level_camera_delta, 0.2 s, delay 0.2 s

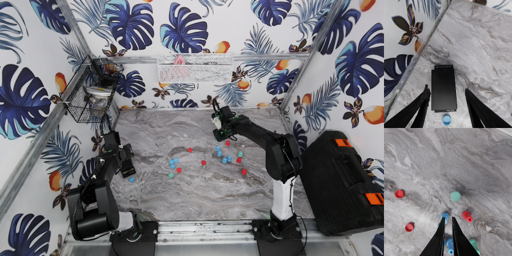R 136 784 578, -19 91 38, 89 0 45, 13. L -369 766 464, -25 79 56, 91 0 41, 66. Camera 881, -1 77 63, 100 2 0

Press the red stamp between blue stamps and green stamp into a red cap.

R533502507501511501526 L500496500501498500499
